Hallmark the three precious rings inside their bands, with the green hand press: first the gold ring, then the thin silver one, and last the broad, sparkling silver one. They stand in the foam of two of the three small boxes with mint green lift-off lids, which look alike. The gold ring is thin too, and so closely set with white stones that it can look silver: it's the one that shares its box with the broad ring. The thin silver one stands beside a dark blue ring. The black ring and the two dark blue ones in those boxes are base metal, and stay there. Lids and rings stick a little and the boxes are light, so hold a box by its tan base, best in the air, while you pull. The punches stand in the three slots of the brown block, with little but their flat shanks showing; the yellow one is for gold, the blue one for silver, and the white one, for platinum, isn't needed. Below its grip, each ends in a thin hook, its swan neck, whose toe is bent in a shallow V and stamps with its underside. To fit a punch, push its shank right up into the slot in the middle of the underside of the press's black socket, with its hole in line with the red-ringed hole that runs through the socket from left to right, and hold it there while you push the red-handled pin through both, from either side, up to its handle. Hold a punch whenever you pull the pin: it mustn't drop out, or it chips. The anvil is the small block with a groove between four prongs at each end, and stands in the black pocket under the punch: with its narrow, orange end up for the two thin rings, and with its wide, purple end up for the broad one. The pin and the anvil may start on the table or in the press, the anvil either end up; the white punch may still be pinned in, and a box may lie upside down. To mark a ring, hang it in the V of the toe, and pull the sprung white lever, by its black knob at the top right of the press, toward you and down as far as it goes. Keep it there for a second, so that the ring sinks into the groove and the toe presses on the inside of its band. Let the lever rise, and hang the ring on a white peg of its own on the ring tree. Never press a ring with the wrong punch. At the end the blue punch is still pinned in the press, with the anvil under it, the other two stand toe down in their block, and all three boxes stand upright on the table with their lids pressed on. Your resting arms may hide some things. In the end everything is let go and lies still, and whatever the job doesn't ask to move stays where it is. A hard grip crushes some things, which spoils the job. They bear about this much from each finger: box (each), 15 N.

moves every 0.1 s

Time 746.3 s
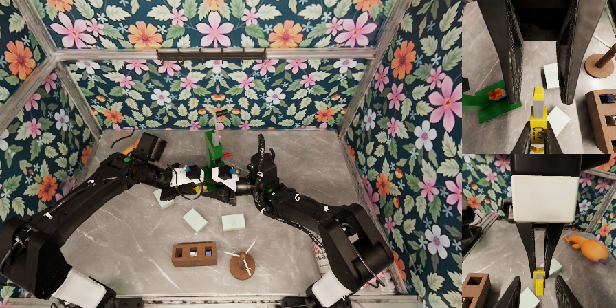C551 R480667348401512504502484599035 L473672350570571507497513401013

hold
R500501500499500499465
R500501500499500499465
R500501500499500499487
R501502500499500499494
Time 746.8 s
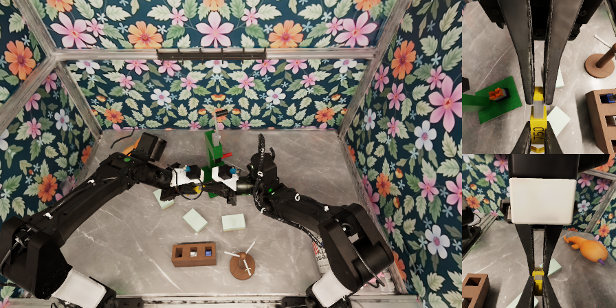C551 R480666348401512504502484599007 L473672350570571507497513401013

R500501500499500499494
R500501499499500499494
hold
hold
hold
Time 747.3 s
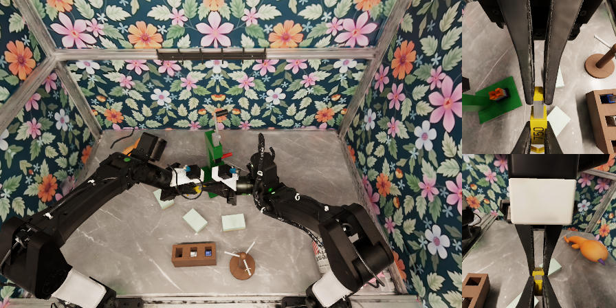C551 R480666348401512504502484599008 L473672351570571507498513401013

hold
hold
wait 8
L499500500500500500528
L499500500500500500528
L500500500500500500522
